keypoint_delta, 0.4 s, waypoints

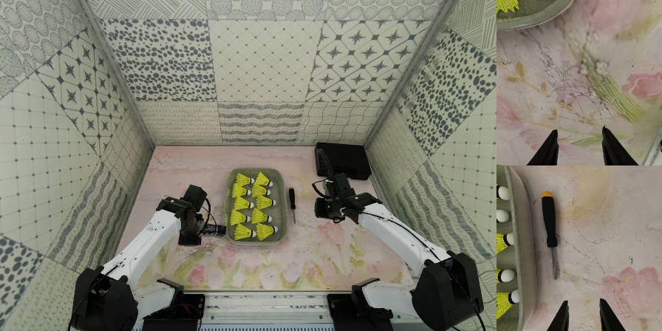R 274 756 401, -12 90 42, 98 17 -8, 29. L -186 770 305, 0 99 11, -1 11 -99, 41. Camera 878, 0 77 63, 100 0 0

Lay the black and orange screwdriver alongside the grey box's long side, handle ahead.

R500495498495499503505499504 L500500500500501495500500504
